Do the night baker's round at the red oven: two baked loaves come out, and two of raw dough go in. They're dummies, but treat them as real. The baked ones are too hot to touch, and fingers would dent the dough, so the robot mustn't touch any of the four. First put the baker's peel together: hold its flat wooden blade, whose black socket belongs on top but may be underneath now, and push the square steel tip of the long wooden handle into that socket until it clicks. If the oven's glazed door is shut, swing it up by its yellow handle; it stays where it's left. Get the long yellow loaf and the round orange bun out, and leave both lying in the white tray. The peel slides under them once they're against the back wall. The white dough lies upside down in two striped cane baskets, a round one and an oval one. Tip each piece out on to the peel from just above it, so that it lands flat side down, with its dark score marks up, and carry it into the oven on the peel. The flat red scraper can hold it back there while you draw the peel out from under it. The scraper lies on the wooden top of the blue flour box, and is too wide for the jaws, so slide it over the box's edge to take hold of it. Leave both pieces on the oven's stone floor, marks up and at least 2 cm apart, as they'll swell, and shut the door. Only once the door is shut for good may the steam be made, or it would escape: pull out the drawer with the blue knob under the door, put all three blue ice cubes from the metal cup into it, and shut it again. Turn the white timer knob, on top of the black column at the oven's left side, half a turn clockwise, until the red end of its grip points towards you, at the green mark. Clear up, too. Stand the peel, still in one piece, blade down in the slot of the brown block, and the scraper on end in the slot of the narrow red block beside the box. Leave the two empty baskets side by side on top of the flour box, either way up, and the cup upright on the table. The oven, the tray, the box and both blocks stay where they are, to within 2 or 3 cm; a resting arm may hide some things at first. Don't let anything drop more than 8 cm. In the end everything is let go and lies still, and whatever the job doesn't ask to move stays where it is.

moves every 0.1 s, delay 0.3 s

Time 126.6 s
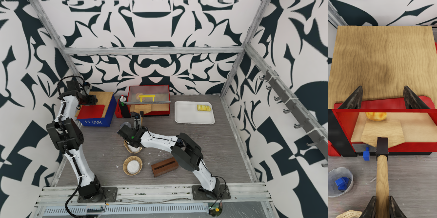C551 R467695374497558581600499505019 L378683418502578562600499499059

R487505528500497501490 L501502499
R488505519500497501490
R488508507503497502490
R487509504506497503490
R488514498509497504490
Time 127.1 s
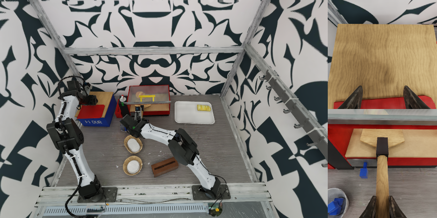C551 R466696387497559581600498505019 L378684417501579561600499500059

R488516492511497504490
R489509480510497505490
R492506468507497504490
R494503456503497502490
R495500450501497501490
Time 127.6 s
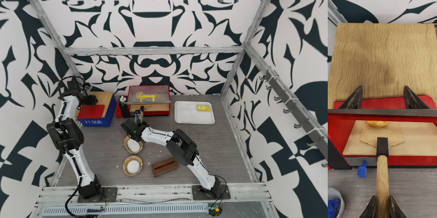C551 R466700387498552585600498504019 L378684417500579561600499500059

R496498461
R500496462
R503495461500501503490
R505495467500502502490
R504493463501502502490
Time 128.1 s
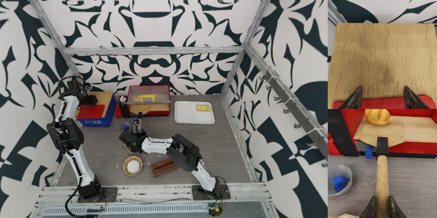C551 R465701372494549587600497509019 L378684417500579561600499500059

R506493461501503502490
R508494467502503501490
R508493464502503501490
R509493464502503502490
R510492469502504501490
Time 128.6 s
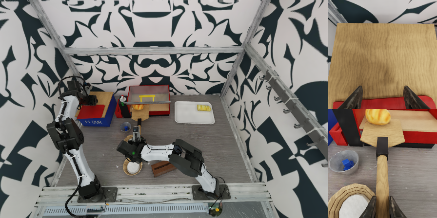C551 R466701358492550586599499510019 L378684417500579561600499500059

R510492471503504501490
R509492476503504501490
R510492478503504500490
R510492481503503500490
R509491484504503500490
